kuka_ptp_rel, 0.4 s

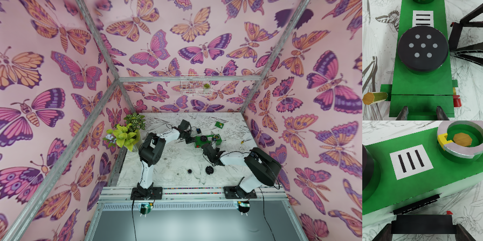R joints 43 92 33 2 39 43, 305 -163 42, 73 -17 -66, -22 -98 1, 68. L joints -33 116 79 -20 32 40, 361 -37 84, 10 -70 -71, -99 -14 0, 29. Camera -114 77 889, 65 0 -76, -1 -100 0

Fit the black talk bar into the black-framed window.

R: PTP_REL {A1 -1.25, A2 -0.20, A3 2.46, A4 -4.57, A5 -2.49, A6 0.45}
R: GRIP(27.6)
L: GRIP(0.0)
